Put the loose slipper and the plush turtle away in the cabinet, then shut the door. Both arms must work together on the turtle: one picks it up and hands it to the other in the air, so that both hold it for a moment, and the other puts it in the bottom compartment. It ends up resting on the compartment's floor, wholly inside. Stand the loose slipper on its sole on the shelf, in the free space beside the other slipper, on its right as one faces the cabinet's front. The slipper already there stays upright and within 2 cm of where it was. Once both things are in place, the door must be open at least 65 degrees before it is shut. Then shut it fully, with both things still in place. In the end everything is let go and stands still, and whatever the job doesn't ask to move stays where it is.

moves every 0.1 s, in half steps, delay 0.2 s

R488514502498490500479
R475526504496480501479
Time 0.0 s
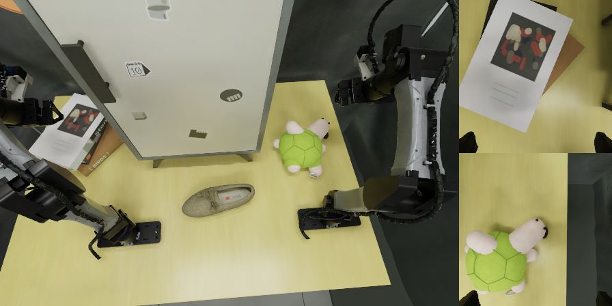C563 R590645364498590543600498507093 L373645349501589546600496507093

R459546506492468501488
R444554508491456503500
R438558509491450505500
R437560513491448505500
R435562512491446505500
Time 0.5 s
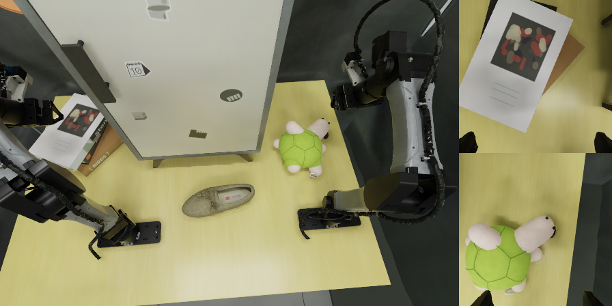C563 R584653364492592537597499523072 L373645349501589546600496507093

R434564510491446505500
R434564506493446507500
R435560504495448507500
R451542503497460508500
R455536501497464508500
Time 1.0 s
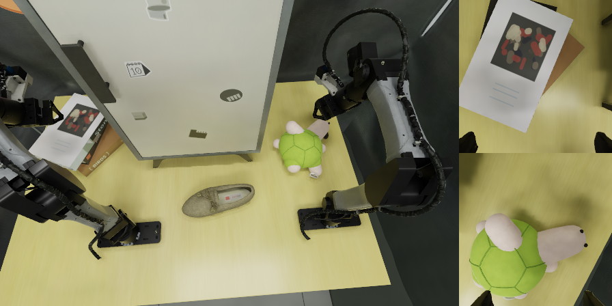C563 R573666366481594527586503551072 L373645349501589546600496507093

R460532500497468506500
R458536498495468505500
R462534494493472505500
R468530495493476505500
R473524494495480505500
